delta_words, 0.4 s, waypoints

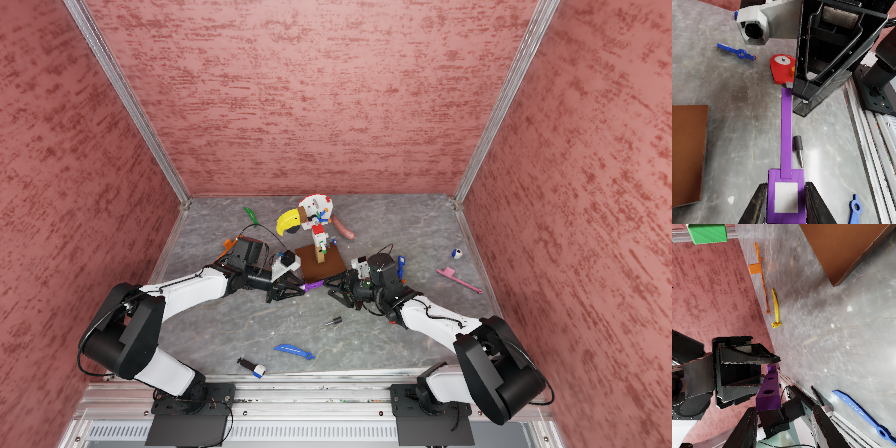R -15 740 378, -87 41 27, 35 90 -26, 33. L -100 755 383, 89 45 -2, 11 -24 -96, 23. Camera 889, 0 77 64, 100 0 0

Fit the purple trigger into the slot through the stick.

R right 37 up 11 near 21 tipaway 17 ccw 16 close 1 L left 79 down 53 away 114 tipaway 18 ccw 12 tipright 5 close 23
